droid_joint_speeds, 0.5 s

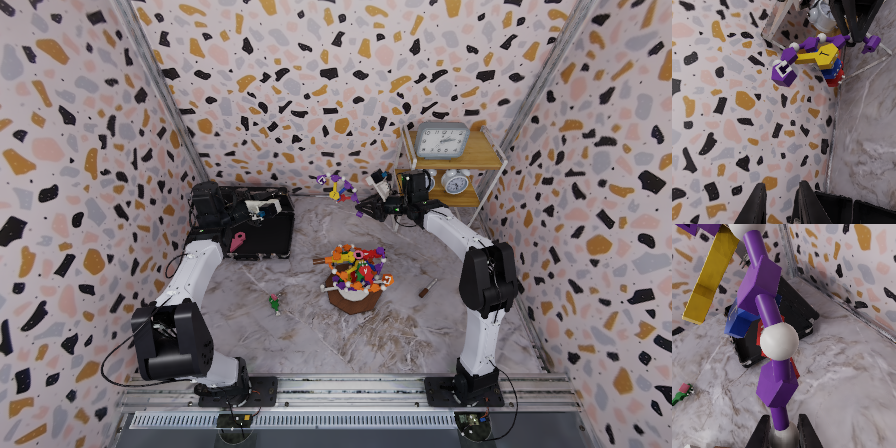R joints 16 117 97 -13 -50 -10, 485 -32 227, 31 88 -37, 87 -42 -25, 15. L joints 6 85 67 4 53 72, 430 222 321, 67 -73 -13, -45 -26 -86, 23. Camera -129 62 879, 64 -2 -77, 0 -100 2

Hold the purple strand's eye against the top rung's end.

[-0.01, -0.04, 0.08, -0.08, -0.07, 0.10, 1.00, -0.27, 0.49, 0.13, 1.12, 0.24, 0.43, 0.76]
